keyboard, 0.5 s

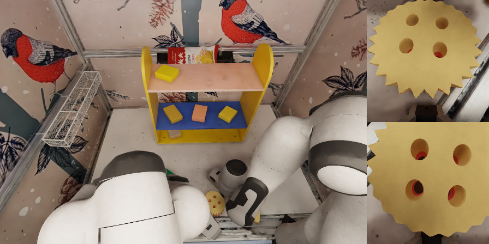R 179 874 283, -1 100 -1, -67 0 74, 0. L 75 874 193, 22 96 19, 66 0 -75, 0. Camera 894, -1 77 64, 100 1 0

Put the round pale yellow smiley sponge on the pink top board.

R> a12 s11 L> d12 w11
